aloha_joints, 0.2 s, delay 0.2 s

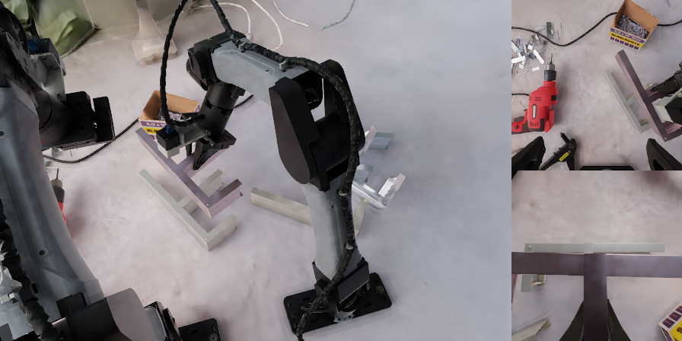R joints 20 115 97 -77 -33 -102, 314 42 134, -24 49 -84, 87 49 4, 15. L joints 12 76 98 -85 6 11, 270 201 313, 47 -2 -88, -2 -100 1, 93. Camera -123 31 712, 55 -15 -82, -26 -96 0
[0.204, 1.326, 1.707, -1.476, 0.113, 0.195, 1.00, 0.343, 2.001, 1.694, -1.341, -0.574, -1.778, 0.16]

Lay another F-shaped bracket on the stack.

[0.204, 1.326, 1.707, -1.476, 0.113, 0.195, 1.00, 0.385, 2.018, 1.624, -1.263, -0.631, -1.781, 0.00]
